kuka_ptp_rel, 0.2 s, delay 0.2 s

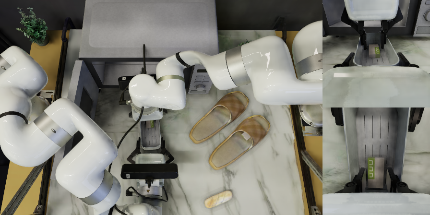R joints 4 44 -98 1 55 88, -39 98 38, 0 -2 -100, -9 100 -2, 34. L joints -42 61 -101 50 107 -150, -118 90 37, 99 1 -17, 1 -100 0, 73. Camera -321 50 972, 33 0 -94, 0 -100 0

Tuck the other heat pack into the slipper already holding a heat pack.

R: PTP_REL {A1 0.01, A2 0.48, A3 0.44, A4 0.01, A5 -1.03, A6 0.01}
R: GRIP(12.7)
L: GRIP(49.3)
